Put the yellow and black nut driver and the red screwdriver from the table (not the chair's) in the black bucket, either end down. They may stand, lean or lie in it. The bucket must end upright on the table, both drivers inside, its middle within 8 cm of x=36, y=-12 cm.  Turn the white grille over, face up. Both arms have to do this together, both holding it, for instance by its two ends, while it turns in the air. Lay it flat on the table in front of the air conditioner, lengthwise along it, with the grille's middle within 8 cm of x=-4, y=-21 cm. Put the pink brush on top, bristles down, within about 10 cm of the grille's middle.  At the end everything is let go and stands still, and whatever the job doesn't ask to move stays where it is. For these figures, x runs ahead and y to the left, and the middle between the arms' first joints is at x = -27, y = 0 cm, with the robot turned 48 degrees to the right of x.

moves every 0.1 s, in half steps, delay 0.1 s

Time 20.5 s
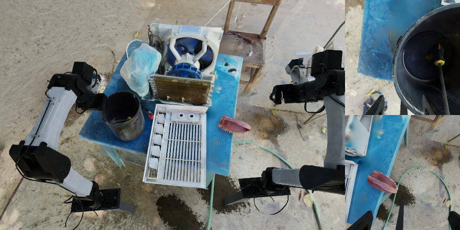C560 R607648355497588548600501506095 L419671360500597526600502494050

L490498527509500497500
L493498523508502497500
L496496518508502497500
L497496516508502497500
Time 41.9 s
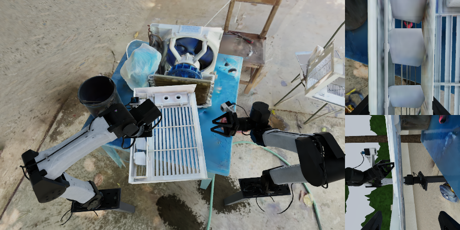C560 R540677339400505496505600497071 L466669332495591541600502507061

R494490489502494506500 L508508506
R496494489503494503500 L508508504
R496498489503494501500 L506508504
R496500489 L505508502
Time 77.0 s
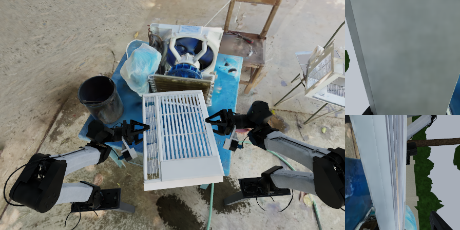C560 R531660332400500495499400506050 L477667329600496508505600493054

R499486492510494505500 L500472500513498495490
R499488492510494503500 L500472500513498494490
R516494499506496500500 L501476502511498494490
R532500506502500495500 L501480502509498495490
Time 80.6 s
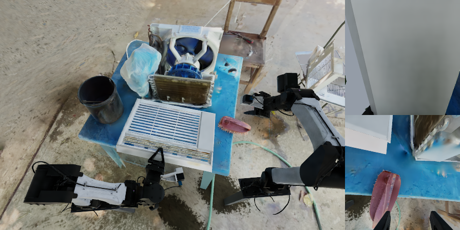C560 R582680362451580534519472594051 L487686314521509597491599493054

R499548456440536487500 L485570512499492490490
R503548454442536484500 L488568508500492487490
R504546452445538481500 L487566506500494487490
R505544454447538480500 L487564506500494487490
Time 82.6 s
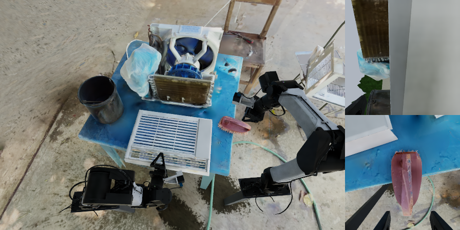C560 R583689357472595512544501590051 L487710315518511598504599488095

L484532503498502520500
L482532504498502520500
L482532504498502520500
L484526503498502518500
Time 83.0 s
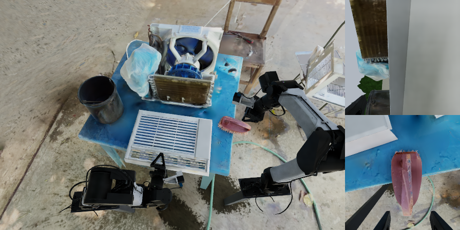C560 R583689357472595512544501590051 L487711315518512598503599487095

L485524501498502518500
L487520500498502518500
L489518500498502513500
L494512500499502509500
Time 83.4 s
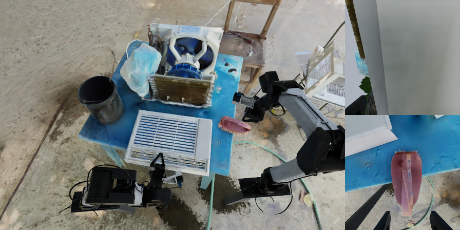C560 R583689357472595512544501590051 L485713316517513598498599487095

L497508499
hold
hold
hold
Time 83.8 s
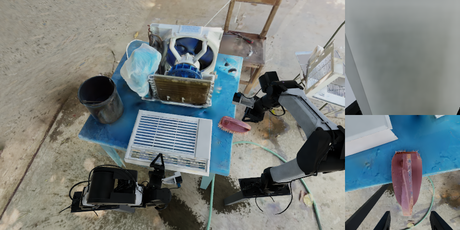C560 R583689356472595512544501590051 L485714315518514597496599486095

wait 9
R496512501 L500498489500504500500
R491524503 L500498481500508500500
R484548508 L494498464498514501500
R477564514 L490496446496520499500
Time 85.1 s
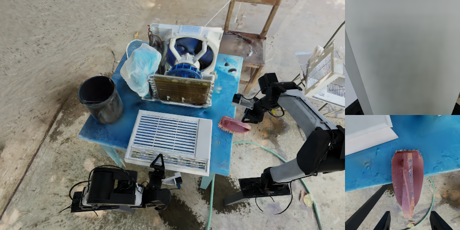C560 R583692356472595512544502590051 L484715314520515597494599486095

R472572518 L488490436493528498500
R474576524 L490484434490534497500
R477568525 L488470441489534498500
R481560524 L492456446485534501500
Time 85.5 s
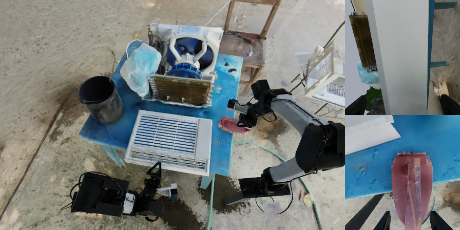C560 R579703356472595511543502590051 L483713303536518592490598485095

R486538522 L496438453484530501500
R493522517 L494436460484528508500
R496512512499504498460 L487470475490520514500
R498512505497502497460 L483504489496512520500
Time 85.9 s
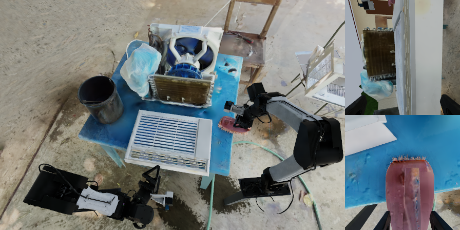C560 R578707359471595513543500590032 L484699296550522584494597478095

R497512503497502497469 L488524496500506519500
R497512503497502497483 L490520497500504513500
R499512503497502497484 L494512496500502506500
R499512503497502497484 L497508497
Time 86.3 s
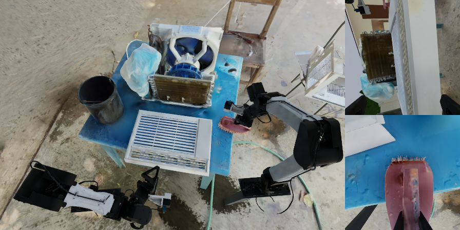C560 R578707359472595513544500590017 L482701296550525583486597479095

R499510503 L497506497
R499498503
R501486502
R501460502
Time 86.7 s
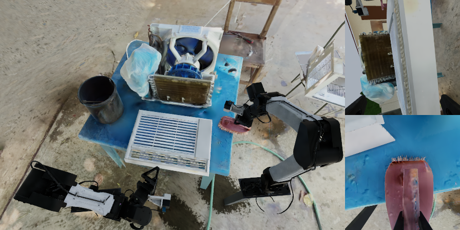C560 R577707359472595513544501590017 L482702296550526583485597479095

R503436503
R497414503
R490410497
R490422491
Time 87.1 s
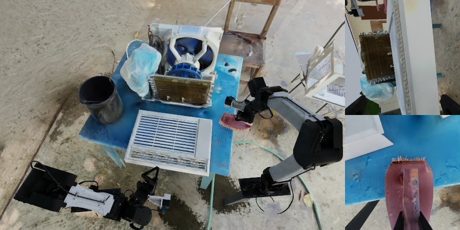C560 R577698361473595513545500590017 L482702296550526583485597479095

R486432484
R486440484
R487444488
R489448491
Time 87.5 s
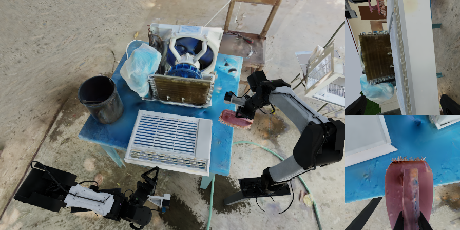C560 R575691360473596511544502590017 L482702296550526583485597479095

R491454493
R492456494
R492458494
R490458497
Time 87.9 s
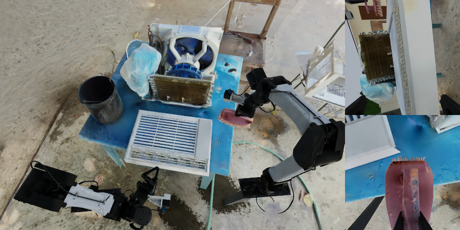C560 R574687360474596511544502590017 L482702296550526583485597479095

R490460497
R493464498
R496468499
R497474499
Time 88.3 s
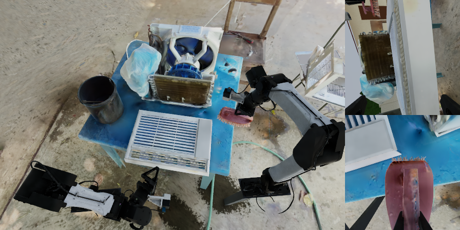C560 R573685359474596511544502590017 L482702296550526583485597479095

R497476499
R497478499
R498478501
R498480501
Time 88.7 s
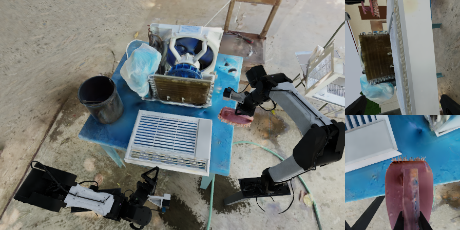C560 R572684359474596511545502589017 L482702296550526583485597479095

R497484499
R499490498
R499496498
hold
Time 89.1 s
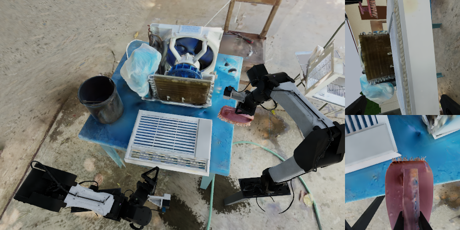C560 R572682359473596512545501590017 L482702296550526583485597479095

hold
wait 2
R478500497
R457500492
R432500486
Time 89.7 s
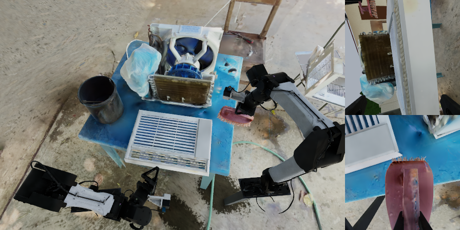C560 R570682358473596511544502590017 L482702296550526583485597479095

R421498487
R418498490
R417498493503506501490
R416500497503508501490
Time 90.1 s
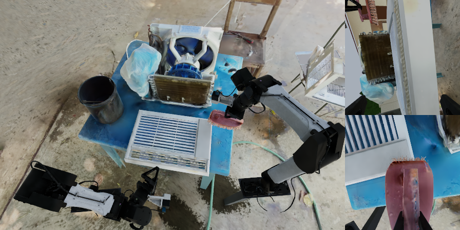C560 R556681353473596510541502591017 L482702296550526583485597479095

R415504500502508499490
R415510500500510500490
R413512500499510498490
R415512500500510500490
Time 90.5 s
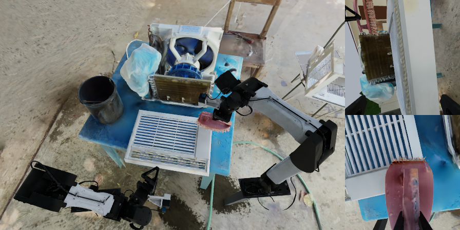C560 R542680349473596511541502591017 L482702296550526583485597479095

R411510501502508499490
R413510499502508499490
R411510499502508499490
R410510497502508499490
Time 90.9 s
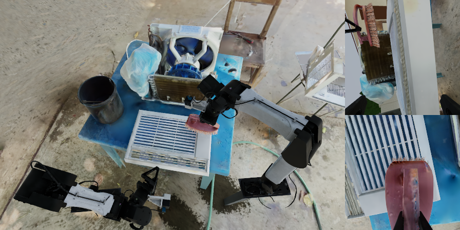C560 R528680346472596511541501591017 L482702296550526583485597479095

R410512497501508497490
R412514497501508497490
R415520493501508496490
R423526493499508496490
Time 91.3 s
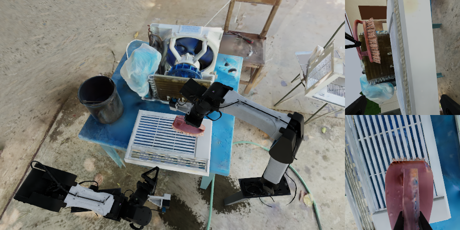C560 R512679344471595512541501591017 L482702296550526583485597479095

R432528494498508494490
R460526501500508494490
R472534504500506494490
R480542505500506494490
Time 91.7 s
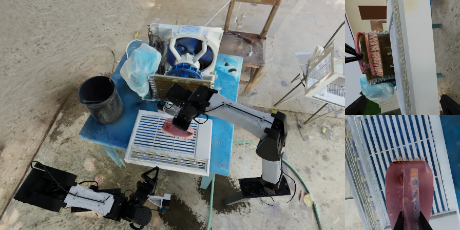C560 R503680342471595511542502591017 L482702296550526583485597479095

R477548506501504496490
R475546509
R478544510
R484544510
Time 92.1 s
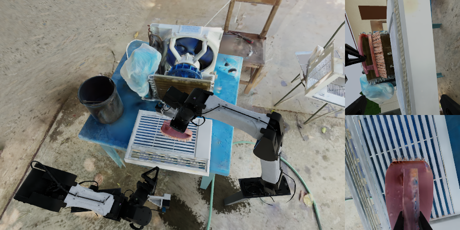C560 R501683341472595511543502590017 L482702296550526583485597479095

R487550511
R488552508
R488550508
R488550508
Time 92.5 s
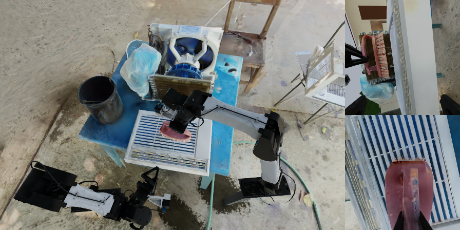C560 R501686341472595511543502590017 L482702296550526583485597479095

R489544510502500495530
R491540510502500495530
R493536509502500495523
R494536508
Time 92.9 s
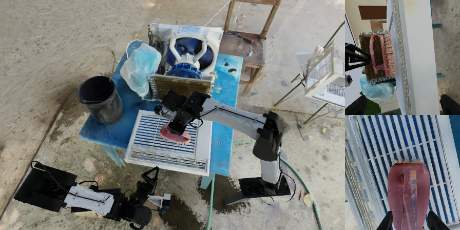C560 R500687341471595512543502590046 L482702296550526583485597479095

R496536508500502494500
R498536507500502494500
R498534505500500494500
R501524502
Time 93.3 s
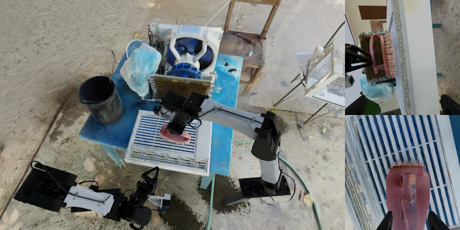C560 R499690342473595512544501590046 L482702296550526583485597479095

R501510502
hold
hold
hold
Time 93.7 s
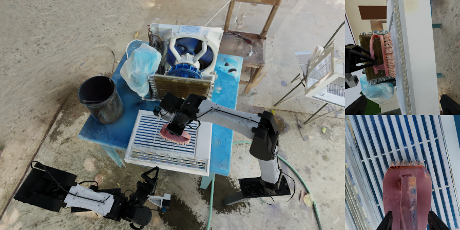C560 R499691342474596512544500590046 L482702296550526583485597479095

hold
R508478497
R514456493
R535418486501504504500
R552382480506508511500
R579362472511516519500
R599354468516522526500
